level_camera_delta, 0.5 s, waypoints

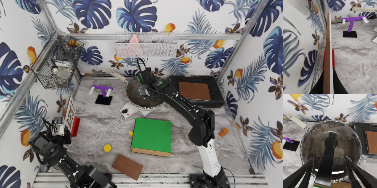R 43 672 585, -5 71 70, 100 0 7, 75. L -406 747 354, -14 49 86, 99 14 7, 10. Camera 902, 1 78 62, 100 -1 0

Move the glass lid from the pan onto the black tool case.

R500499499500499500501 L492478509507501508490
